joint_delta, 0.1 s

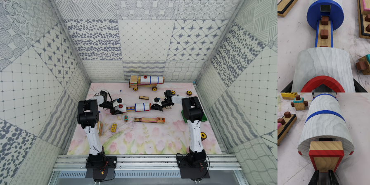R joints 11 135 88 -30 -64 -77, 418 -69 19, -7 90 -42, 100 8 0, 13. L joints 5 121 78 -44 50 86, 397 207 36, 8 -78 -62, -99 -12 2, 76. Camera -112 59 894, 63 -1 -78, -1 -100 0

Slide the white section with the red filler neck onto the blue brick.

R499504507492496497499 L459496491544499462459
